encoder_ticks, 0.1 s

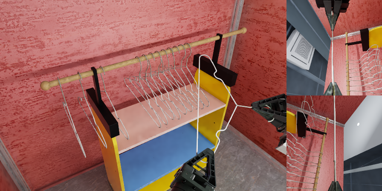R joints 33 74 116 -31 -22 -107, 229 -73 628, 56 81 17, -39 8 92, 2. L joints -22 60 92 -14 42 94, 195 106 596, 42 -88 23, 36 -8 -93, 2. Camera -2 351 952, 73 -37 -57, -47 -88 -3
2429,2892,3368,1696,1801,832,2,1800,2727,3093,1894,2521,3122,2

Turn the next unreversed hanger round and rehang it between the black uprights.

2428,2888,3366,1710,1806,837,0,1798,2723,3090,1903,2514,3124,0
